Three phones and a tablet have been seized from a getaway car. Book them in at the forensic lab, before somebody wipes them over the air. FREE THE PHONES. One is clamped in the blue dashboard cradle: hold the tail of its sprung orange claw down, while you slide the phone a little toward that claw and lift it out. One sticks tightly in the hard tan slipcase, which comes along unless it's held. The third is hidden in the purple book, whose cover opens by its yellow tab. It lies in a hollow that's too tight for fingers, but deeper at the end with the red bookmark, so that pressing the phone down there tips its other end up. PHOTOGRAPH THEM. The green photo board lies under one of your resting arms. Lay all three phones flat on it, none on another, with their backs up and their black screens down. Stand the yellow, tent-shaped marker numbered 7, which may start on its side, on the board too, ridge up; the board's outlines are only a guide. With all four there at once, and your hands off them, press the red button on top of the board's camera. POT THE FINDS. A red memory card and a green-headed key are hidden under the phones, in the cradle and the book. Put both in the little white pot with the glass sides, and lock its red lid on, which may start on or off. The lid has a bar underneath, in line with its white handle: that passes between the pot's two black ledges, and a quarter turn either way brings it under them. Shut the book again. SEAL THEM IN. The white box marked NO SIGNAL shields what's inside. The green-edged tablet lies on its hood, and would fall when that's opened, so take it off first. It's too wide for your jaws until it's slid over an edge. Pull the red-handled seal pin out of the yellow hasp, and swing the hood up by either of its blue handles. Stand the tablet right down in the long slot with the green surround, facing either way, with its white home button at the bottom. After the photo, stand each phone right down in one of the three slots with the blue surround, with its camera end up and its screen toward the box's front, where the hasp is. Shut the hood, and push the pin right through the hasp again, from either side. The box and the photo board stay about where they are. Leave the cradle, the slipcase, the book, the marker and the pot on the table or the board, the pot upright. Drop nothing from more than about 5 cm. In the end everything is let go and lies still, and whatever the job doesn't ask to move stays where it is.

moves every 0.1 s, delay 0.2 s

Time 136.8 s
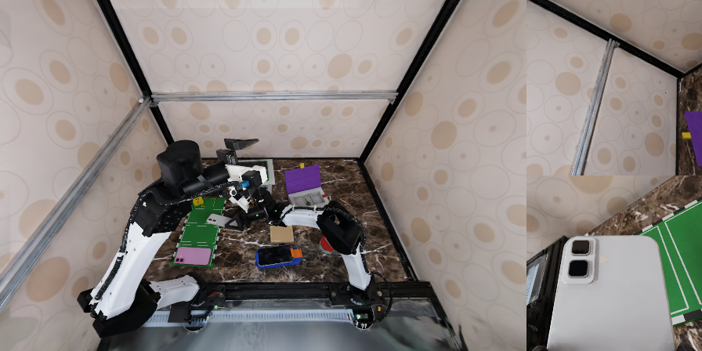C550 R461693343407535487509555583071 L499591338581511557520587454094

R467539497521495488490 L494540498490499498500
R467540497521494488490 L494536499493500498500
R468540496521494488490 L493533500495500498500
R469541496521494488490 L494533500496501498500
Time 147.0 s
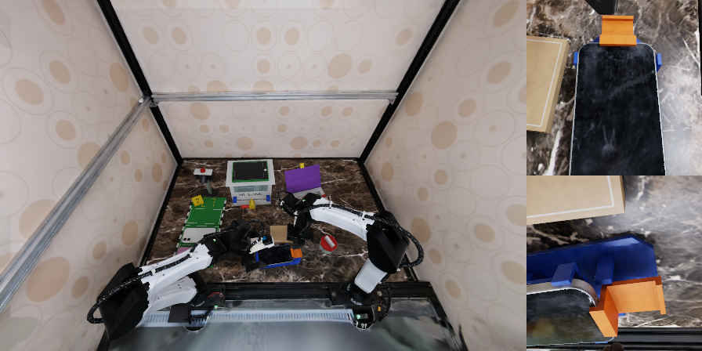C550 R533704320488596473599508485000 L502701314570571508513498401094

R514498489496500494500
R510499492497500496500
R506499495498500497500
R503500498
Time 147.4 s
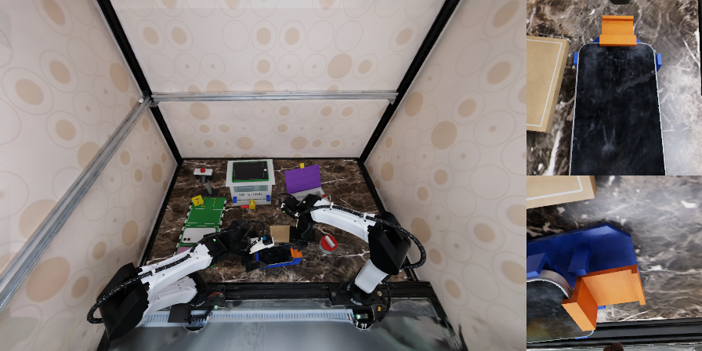C550 R537704318494595471599502485000 L502701314570571508513498401094

hold
hold
hold
hold
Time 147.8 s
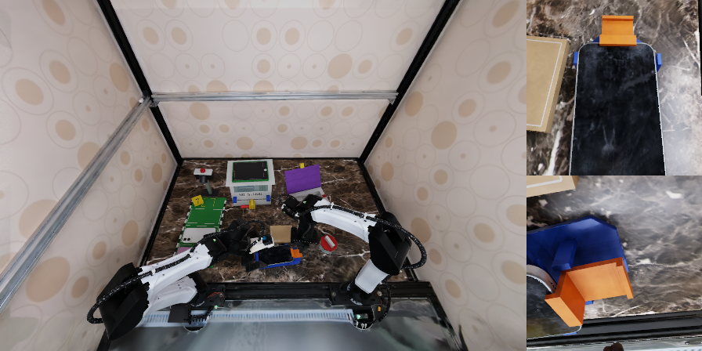C550 R538704316496595469599500485000 L502701314570571508513498401094

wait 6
R497503503501500502500 L503498503502499499500
R495505505502500503500 L507497506503499497500
R494513507502500503500 L515501509504498496500
R495521507502500503500 L520505511505498496500
R499528504 L523511510504498497500
R501530501 L523513510504497497500
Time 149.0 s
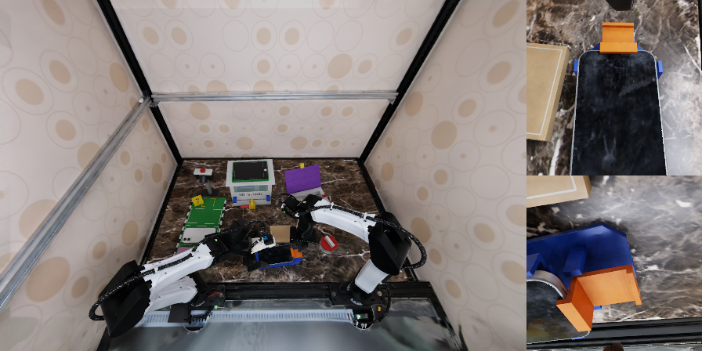C550 R537705318494596472599502485000 L504702314572569508513499401094

R500525500500500500500 L520512509503497498500
R499521499 L516512507502498499500
R499518500499500500500 L511508507502498499500
R500517499 L508506505502498500500
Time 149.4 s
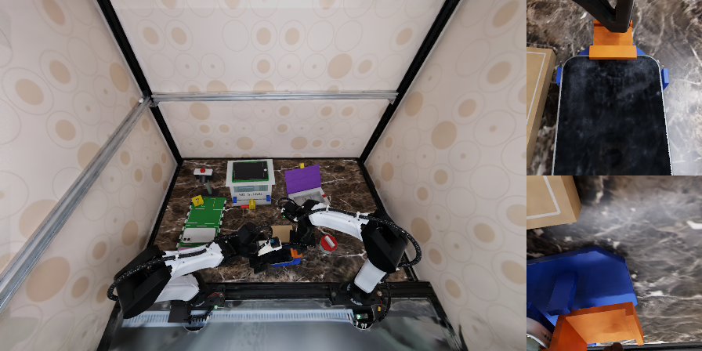C550 R537712317494596471599502485000 L510709314571570507512498401094

R500515499 L505502504
R500516498 L502501504502498500500
R501516497 L500500505
R501516497498500499500 L500500504
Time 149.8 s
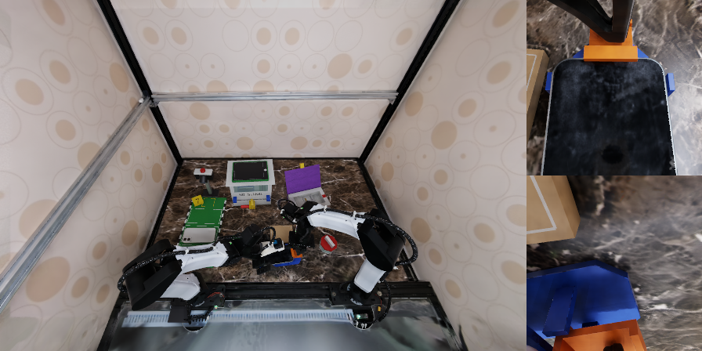C550 R537714317494596471599502485000 L512712314571571507512497401094

R501514497 L500501504
R501513496 L500500504
R501512497 L500500503501499501491
R501511497 L500500502501500501491
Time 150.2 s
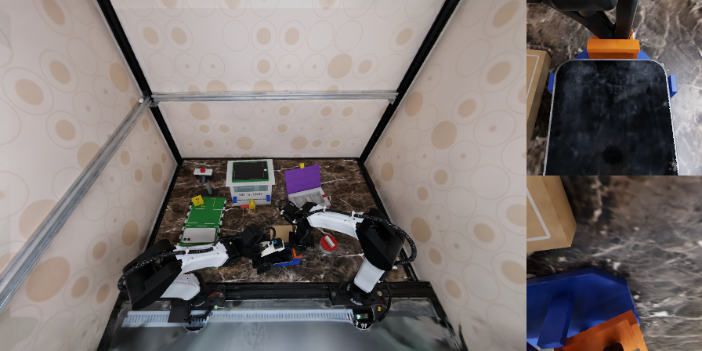C550 R537716317494596471599502485000 L512712315571570508513498401094

R501511497 L500500501500500500482
R501511497 L500499501500500500482
R501510497 L501499501500500500482
R499506498 L502499501500500500482
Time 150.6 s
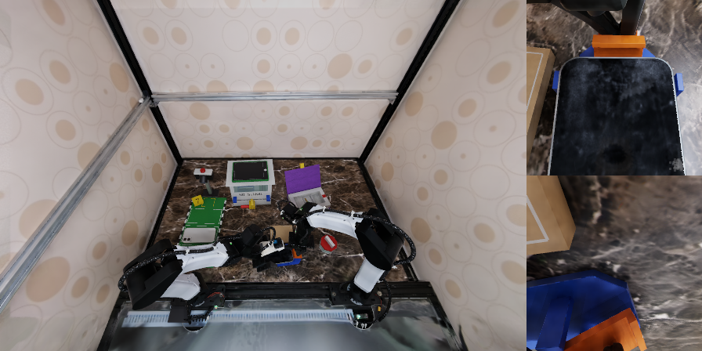C550 R538717317495595471599501485000 L512712315570571509514499401076

R497504499 L504498501500500500491
R497504499 L506498502500500500491
R497504499 L508498502500500500491
R497504499 L509498502
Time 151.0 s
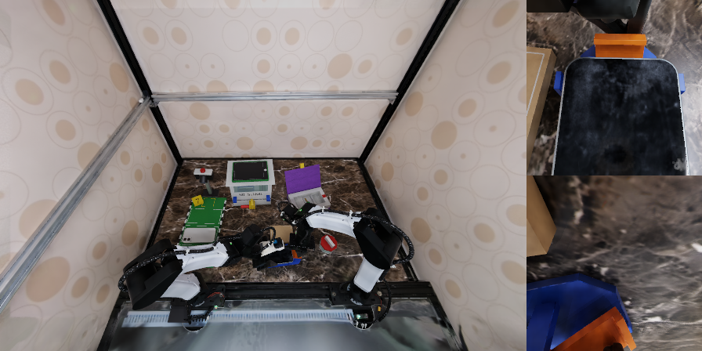C550 R538717316496595470599499485000 L512712315570571509514499401071

R497504499 L507499501
R497504499 L508499501
R497504499 L507499501
R497504499 L507499501
R497504499 L507499501
R497504499 L507499501
R497504499 L506500500500501501490
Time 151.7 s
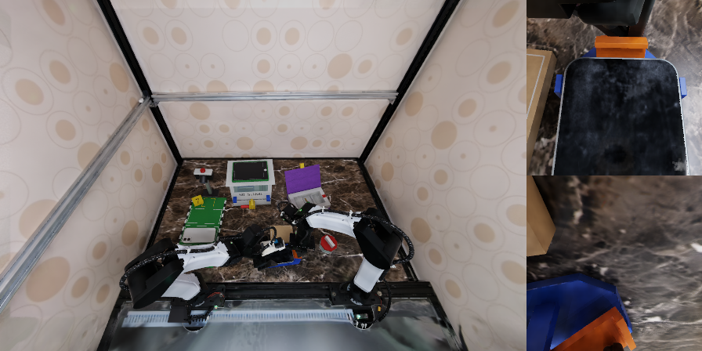C550 R538717316496595470599499485000 L513712316570571509514499401071

R497504499 L505501500499501502490
R497504499 L502502499498501504490
R497504499 L500503497498500507490
R497504499 L498501496497500509490
R497504499 L497498496497500511490
R497504499 L498493496497501510490
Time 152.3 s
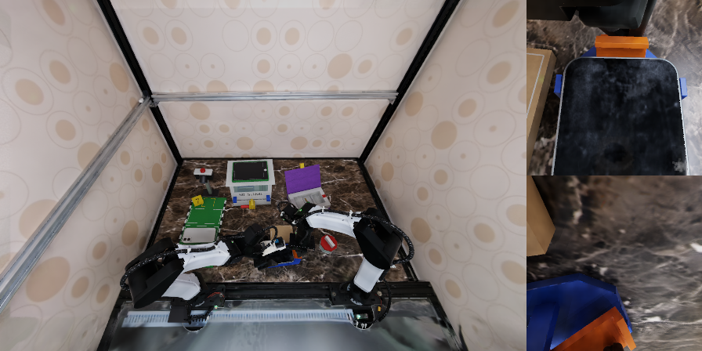C550 R539717316496595470599499485000 L513712316568573509514498401071

R497504499 L499488497498501509490
R496504500 L498485497498501507490
R496503500 L499481498498501505490
R496502501 L499474498
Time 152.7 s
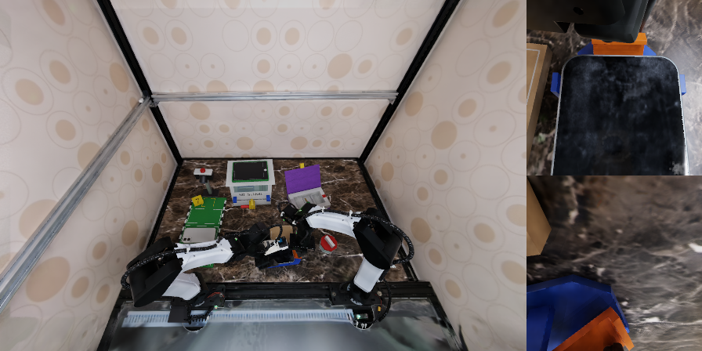C550 R539718316497595469599498485000 L513711315562578507514498401071

R496502501 L499467498
R498502501 L502461500502501498490
R500501501501500499500 L505458502503501495490
R503501502 L508461503504501493490
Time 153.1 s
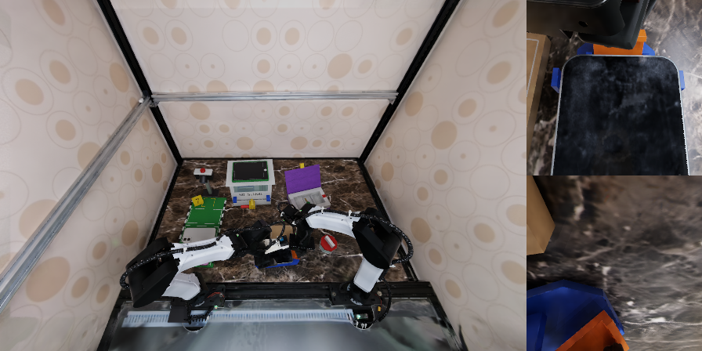C550 R538718315494594468599501485000 L511708314556582505515496401071

R506499501501500497500 L511464505504501491490
R507496501500500496500 L512467506504501491490
R507492501500500496500 L513469506504502491490
R507489500500500496500 L513469506504502491490
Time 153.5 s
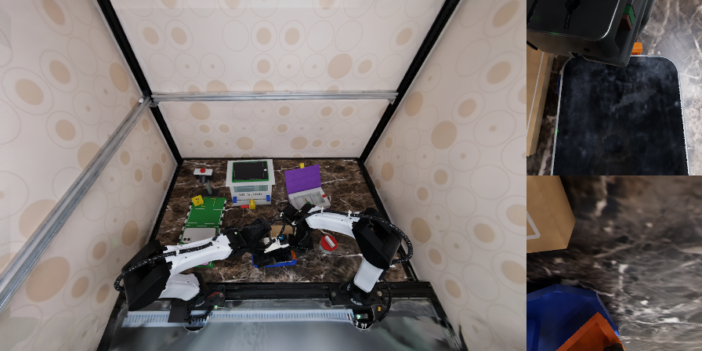C550 R536718315492594468599503485000 L511704314556583505515496401071

R507487500500500496500 L512470505504502491490
R507488500500500496500 L512470505504502491490
R505486501501500497500 L512470505504502491490
R504484502 L512470504504502491490
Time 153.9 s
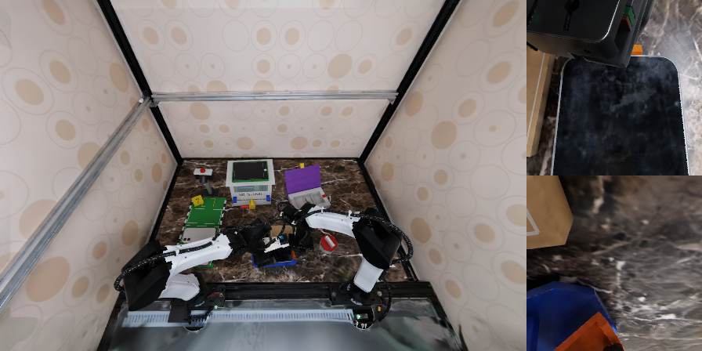C550 R537717315493594467599502485000 L511704314556583505515496401071

R504485502 L512473504504501492490
R503486503502500499500 L508482502502501494490
R501488503 L505492502501500497490
R501489503 L506493503501500496490
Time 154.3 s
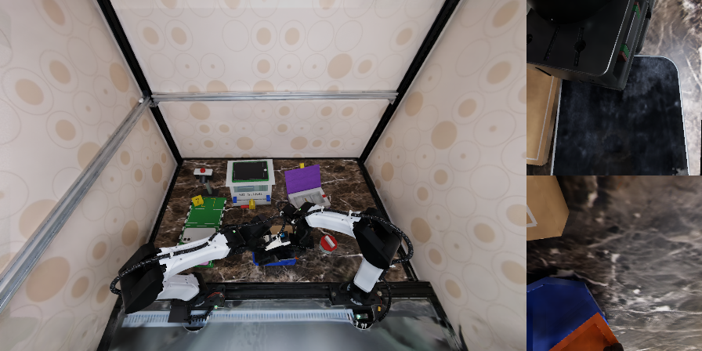C550 R537716315495594467599500485000 L512699315560580507514498401071

R502489503 L506493502501500497490
R502489503 L506493502501500497490
R501489503 L506493502502501497490
R501490503 L505494502502500497490
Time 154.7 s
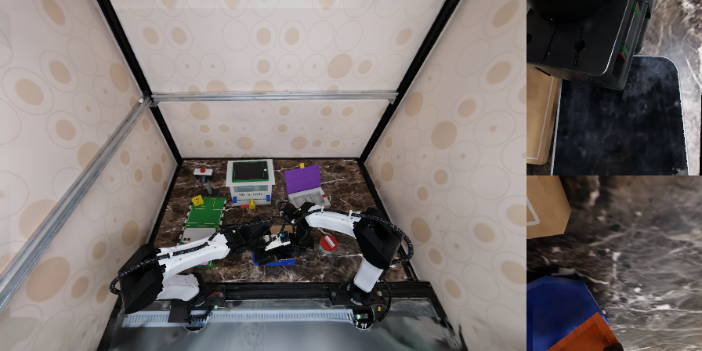C550 R537716315495594467599500485000 L512698315560580507513498401071

R500494503 L504496502501500497490
R500497503 L503497503
R499498502 L502499502
R498498501 L503499501
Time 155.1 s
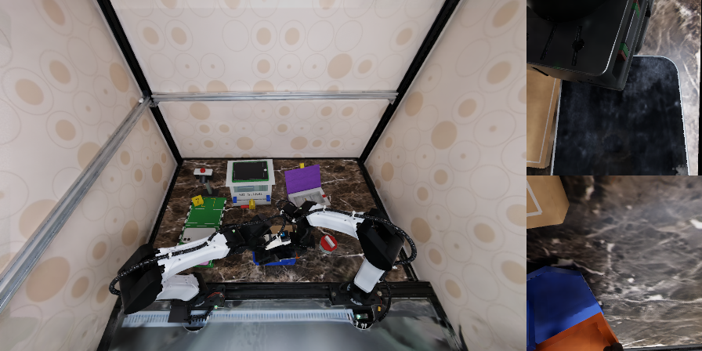C550 R538714316496595468599499485000 L513697315561579507513498401071

R498498501 L502499501
R498498500 L502499501
R497498500 L502499501
R497498500 L502500501
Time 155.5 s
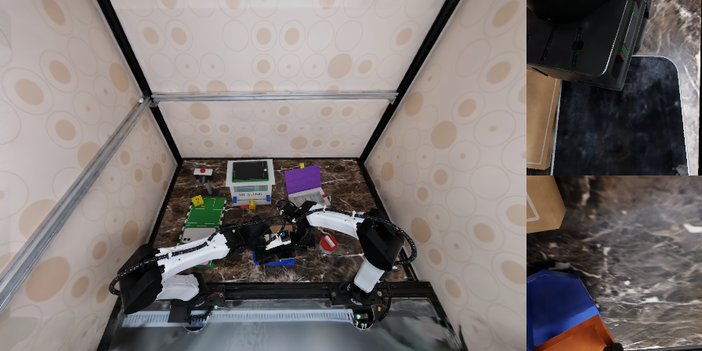C550 R538714316497595469599498485000 L513697315561579507513498401071

R497498500
R497499500
R497499500
R499495497499501501500 L503498503504501498490
R502490495497501500500 L504496506506502497490
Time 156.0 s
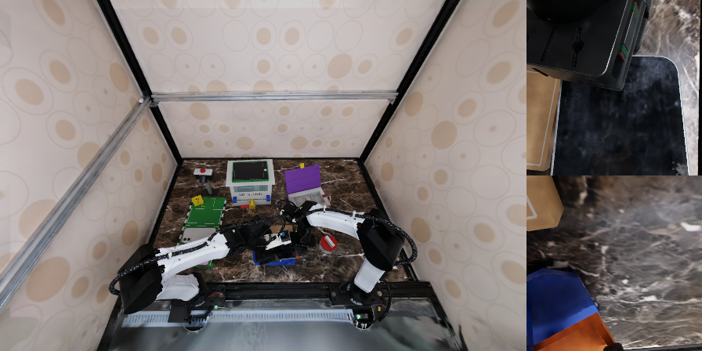C550 R538713316497595469599498485000 L514697315562578507513498401071

R500479494496501503500 L504493509512504494490
R497470494496500505500 L502492511517505492490
R490464496497501513500 L499491512522507491490
R485462498498501520500 L495491512525507491490
R486470498498501521500 L494494510523506494490
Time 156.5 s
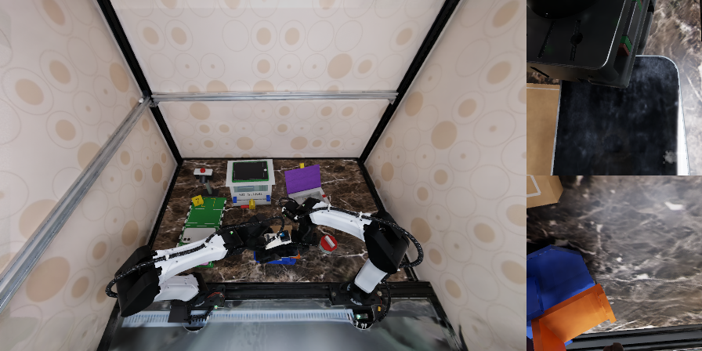C550 R539707316495595469599500484000 L515694317567573511509506401071

R488478499499500519500 L493497508520505496490
R489485499499499517500 L491502507516504499490
R490488499499499517500 L489506506515503501490
R491485498499500520500 L487504504517504500490
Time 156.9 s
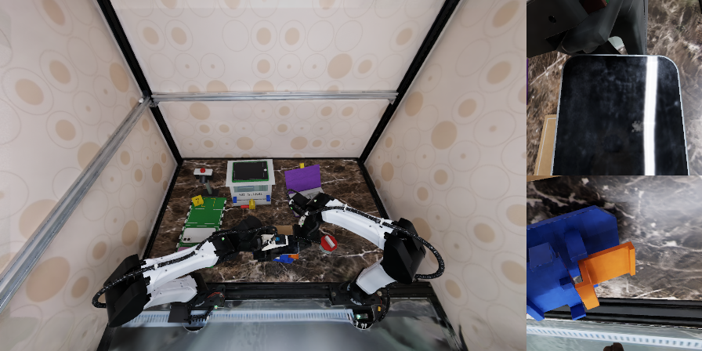C550 R535697316477593470597518482000 L515689318577561519504525403071

R493481497499500523500 L485502503520506499490
R494478496499500525540 L483499502522507498490
R496478496499500526540 L482502500522507499490
R495478495499500526540 L480514495519507503490
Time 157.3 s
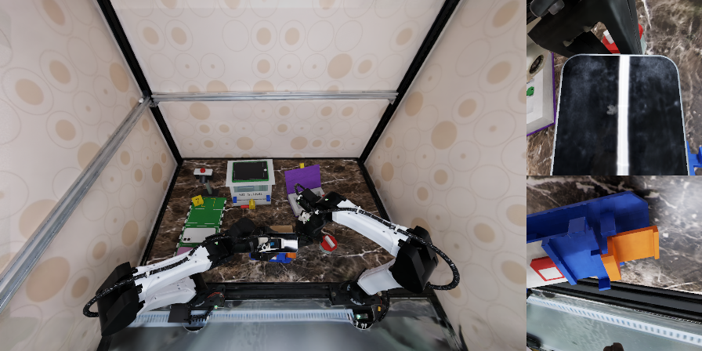C550 R533690317458587473590538480007 L514683320584549525502543410071

R490475496499499528540 L482519492517509504490
R492476497499500528540 L481520494516508504490
R493475498500500528529 L482519494516508504490
R493475498501500528512 L485518493515508504490
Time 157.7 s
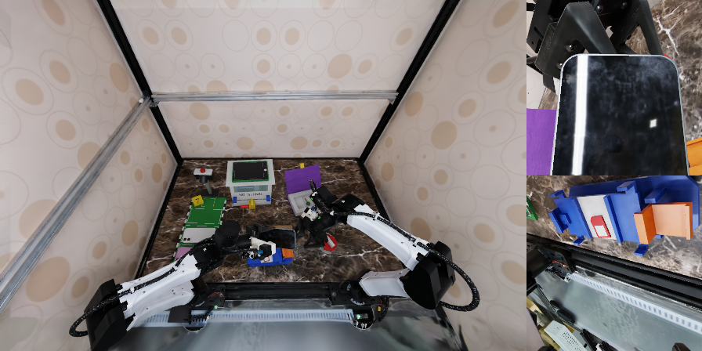C550 R532681317436573476577559477074 L511673319591530529503566425071

R493473499502500528504 L486515493516508503490
R493478500502499525500 L489517495512507504490
R494482501501499521500 L491521497508505505490
R495486502500499518500 L494524498505504506490
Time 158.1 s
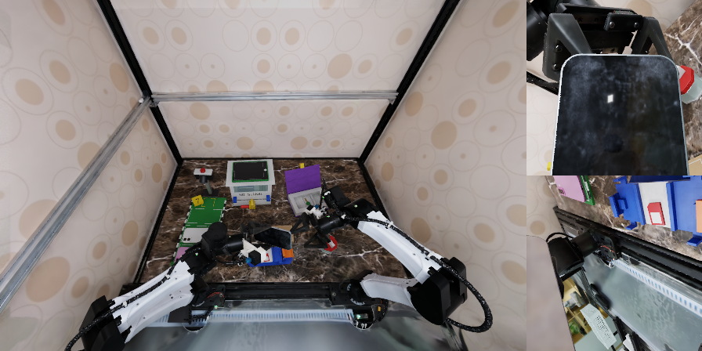C550 R531672317419555480558578476094 L507665318596514526504582443071

R496487502500500516500 L494527499503503507490
R497488502501500515500 L494527501502502506490
R497487502502500515500 L495526504502502506490
R498487503502500515500 L496527505501501506490
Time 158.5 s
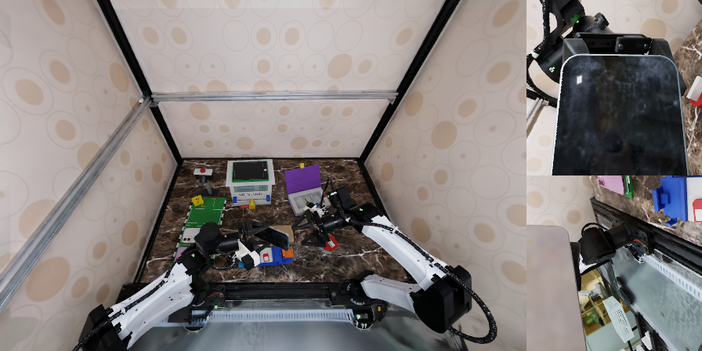C550 R530666318411540481544587477094 L505659316598503521506591458071

R498488503501500514500 L497526506501501505490
R499487503501501515500 L497522508503501504490
R499485502500501516500 L496519512505501503490
R500485501501502516500 L498523518501500504490
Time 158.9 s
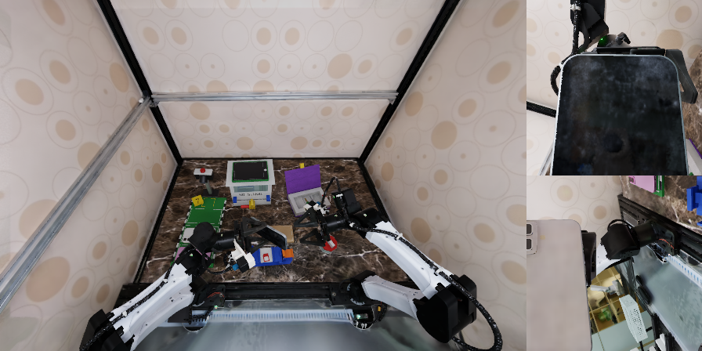C550 R529662318406529483532592478094 L503653315599494516510596473071

R499485502502501515500 L500528520497499505490
R499489503502501511500 L502533518492498507490
R499490505502501510500 L502536516488496508490
R499491505503501509500 L501539516485494509490
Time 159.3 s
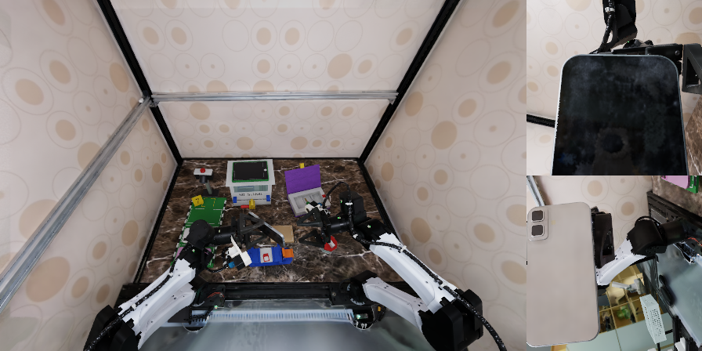C550 R529657317402515485518596478094 L502649317599488510514598487071

R500495504503501507500 L501539517484493509490
R500496503502502507500 L501541517483493510490
R501499502501502506500 L501541517482493510490
R501504502499502504500 L501541517482493510490
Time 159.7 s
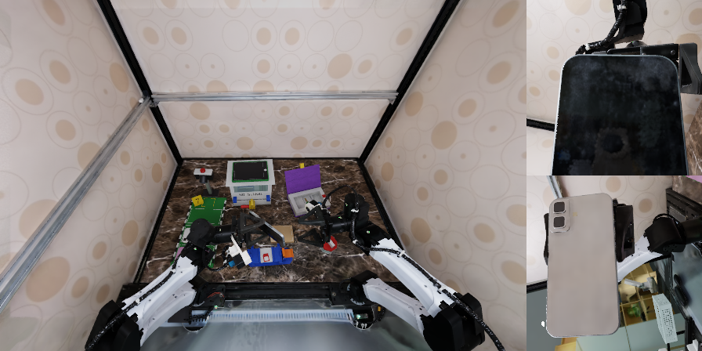C550 R529654317401507485510597478094 L502649317599487509514598488071

R501506503499502502500 L501541517482493510490
R500507503 L501541517482493510490
R500510503499502500500 L501540516482493509490
R500509504 L501535513484494508490
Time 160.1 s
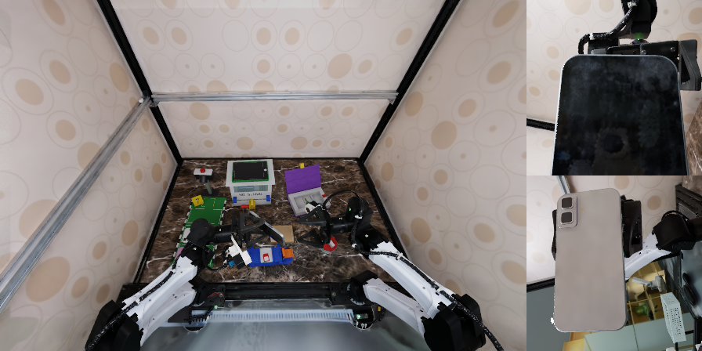C550 R529654316401503485507597475094 L502650318599488510513598488071

R500509504 L501528509487496507490
R500508504 L500519505490498505490
R500509504 L500513502493500504490
R500509504 L500507499496501502490
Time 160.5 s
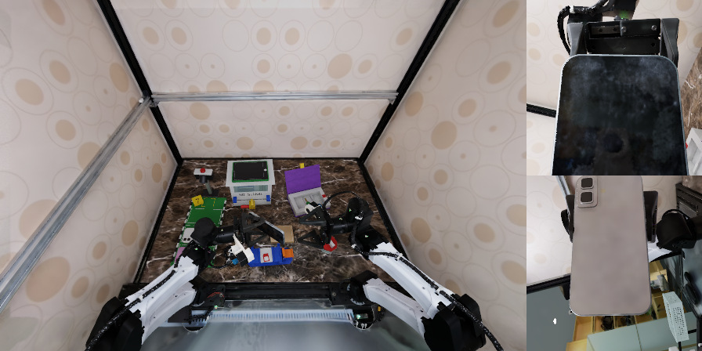C550 R529654316401503485507596474094 L503657321599494516509597479071

R500509504 L501503498
R500507504 L501501498
R500504504 L501500498
R500502504 L501499497
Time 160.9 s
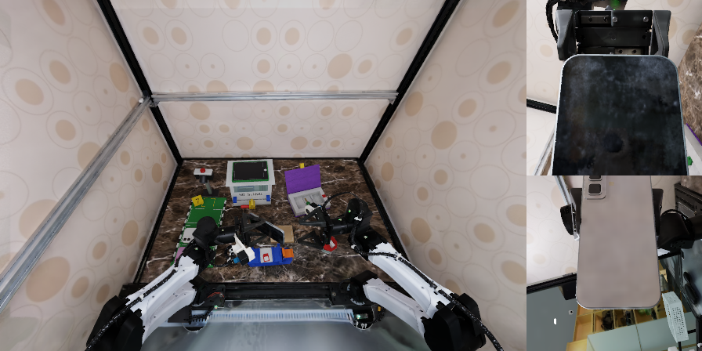C550 R529655316401503485507596473094 L502660322598498517507596474071

R500501503 L500499498
R500501502 L500499498
L500499498
L500498498
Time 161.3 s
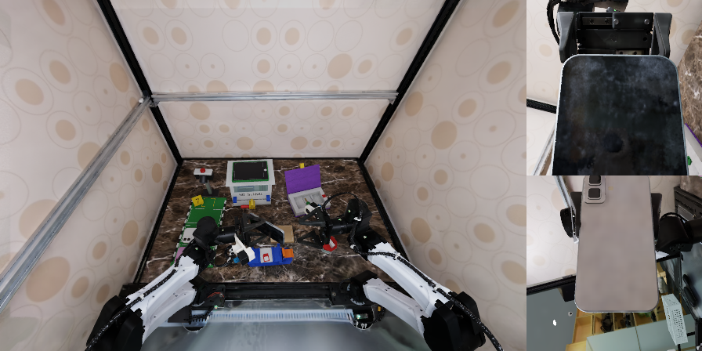C550 R529656317401503487507596474094 L502660322598498517507596474071

L500498499
L500498499
L500498499
L500498499
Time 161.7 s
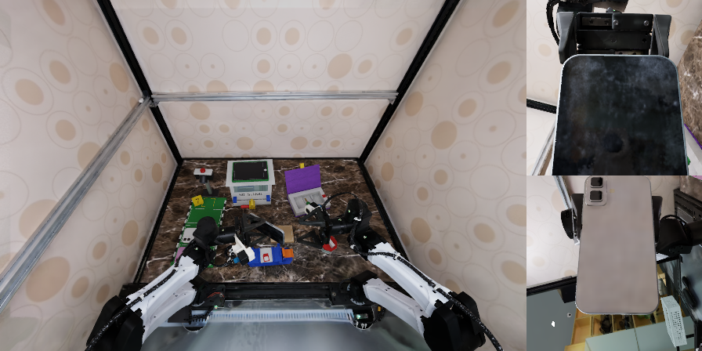C550 R529656317401503487506597475094 L502660322599498517506596473071

L500498500
R497498503501502500500
R494497506502504501500
R485496506502505501500
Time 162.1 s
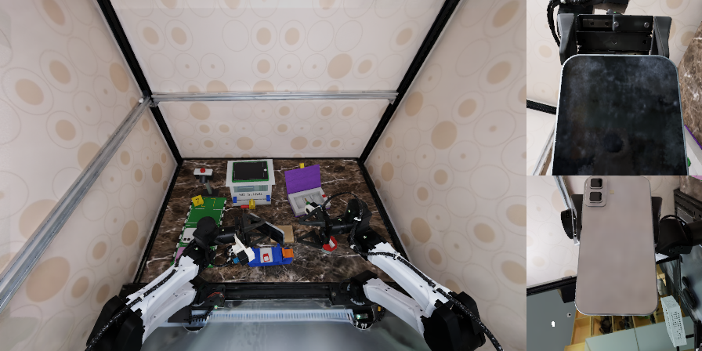C550 R529656317401503487506597475094 L503660322599498517507596473071

R478496505501505502500
R470498500499503502500
R468498499498503502500
R469498498498502501500
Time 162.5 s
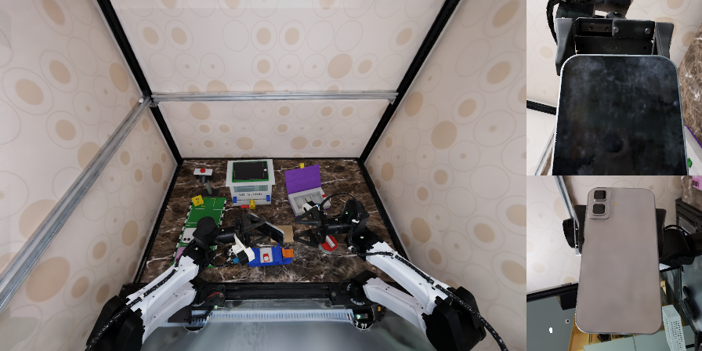C550 R525656318401503490505597476094 L503660322599498517507596474071

R473497497498502501500
R478496497499501501500
R482493497500500502500
R488491498
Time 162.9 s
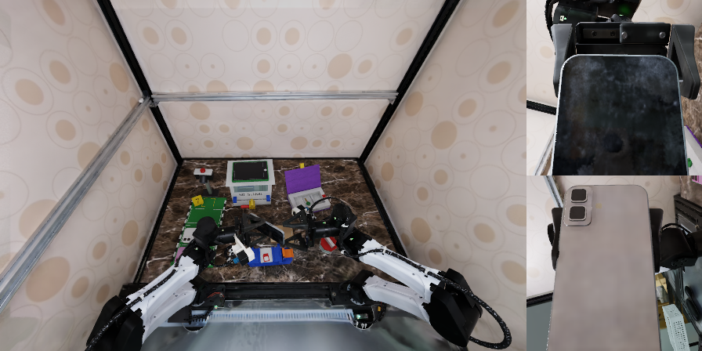C550 R516659316401505489507596473094 L503660322599498517507596474071

R492489498501499503500
R495487499501499503500
R496487499501499503500
R496488498501499503500
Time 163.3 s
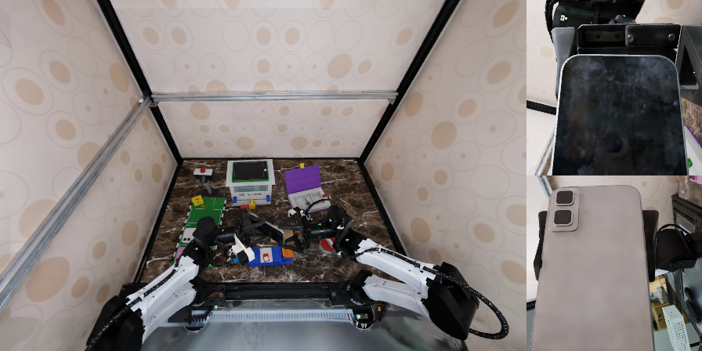C550 R513660315401505489508596472094 L503660322599498517507596474071

R496487498501499503500
R496488498501498503491
R497489499501499502491
R498490500501499502482
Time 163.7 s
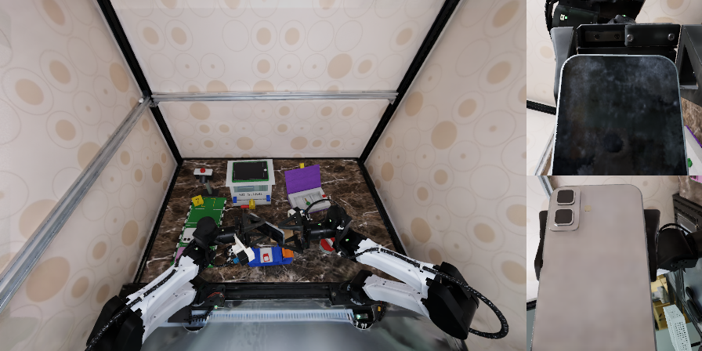C550 R513660315401505489508596472092 L503660322599498517507596474071

R498493499501499501482
R499497499500499501482
R500499499500500500482
R500499499500500500491
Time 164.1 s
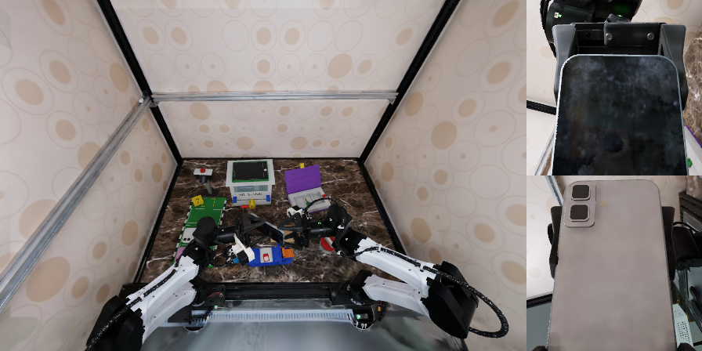C550 R512658315401503489506596473071 L503660322599498517507596474071

R500499499500500500491
R500499499500499500491
hold
L500500500500500500525
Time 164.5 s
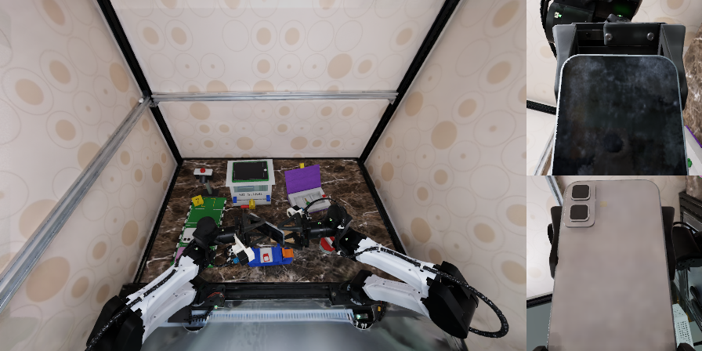C550 R512658315401503489506596472071 L503660322599498517507596474071

L500500500500500500525
L499502498499501501517
R500498501 L499505495497503502500
R500497501 L492507491496505503500
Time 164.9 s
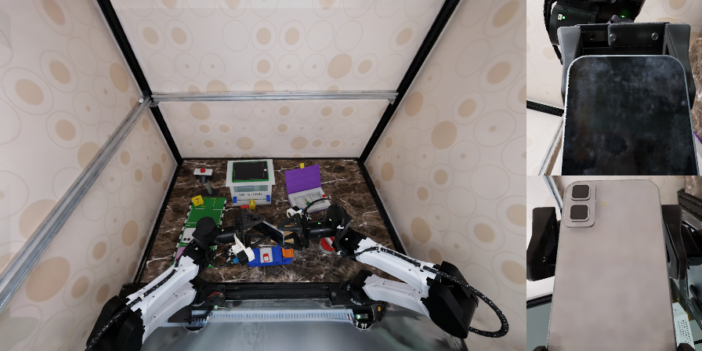C550 R512658315401504488507596471071 L502659322599497517508597475094

R500498501 L486510488495507503500
L476511486495506503500
R500500500 L470512484494507503500
R499502502503500499490 L471512485492506502500
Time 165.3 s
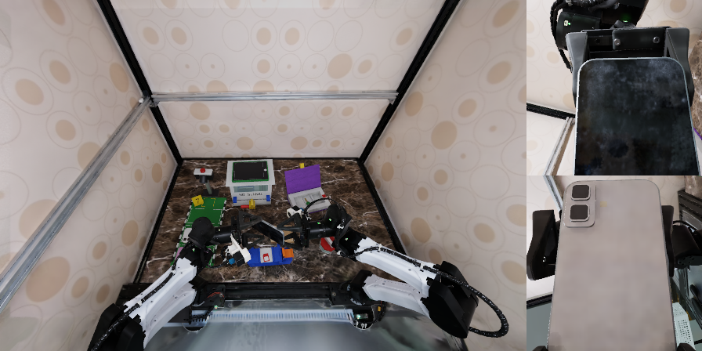C550 R512658315401504488507596471071 L499657321599495515508597477094

R499504503504500497490 L476509486491506502500
R493501509509499495490 L489501485488507499500
R489500513513499493490 L499491483488508497500
R480495518519498492490 L508483480488511495500
